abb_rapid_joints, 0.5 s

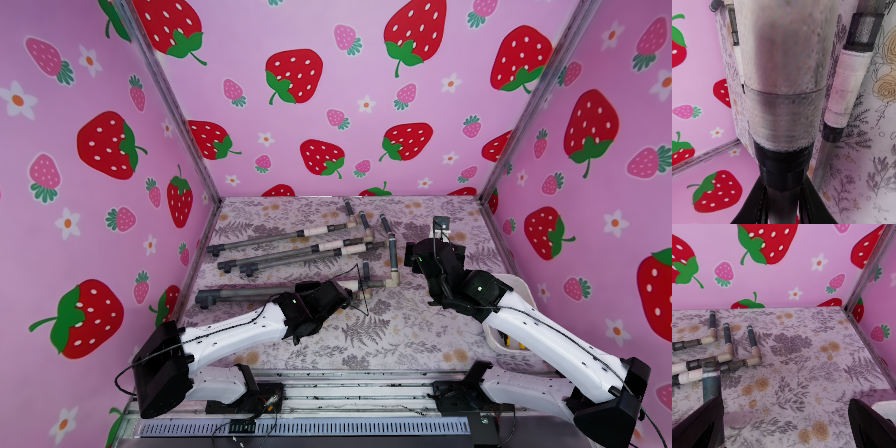R joints 44 62 61 -37 48 25, 299 -193 284, 89 -16 -42, -15 -99 6, 92. L joints -57 74 48 -38 -46 38, 253 139 140, 76 14 -64, -64 -4 -77, 21. Camera -133 45 894, 64 1 -77, -1 -100 -2
T_ROB_R: MoveAbsJ [44.3,61.8,60.7,-37.5,47.6,25.3], vmax, fine, tool0;
T_ROB_R: g_MoveTo 91.7;
T_ROB_L: MoveAbsJ [-57.1,73.5,47.6,-37.6,-46.2,38.4], vmax, fine, tool0;
T_ROB_L: g_MoveTo 21.4;

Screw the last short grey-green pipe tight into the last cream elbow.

T_ROB_R: MoveAbsJ [14.8,50.9,52.5,-31.9,8.9,4.3], vmax, fine, tool0;
T_ROB_R: g_MoveTo 93.1;
T_ROB_L: MoveAbsJ [-58.4,79.0,54.4,-53.6,-35.0,31.7], vmax, fine, tool0;
T_ROB_L: g_MoveTo 0.0;
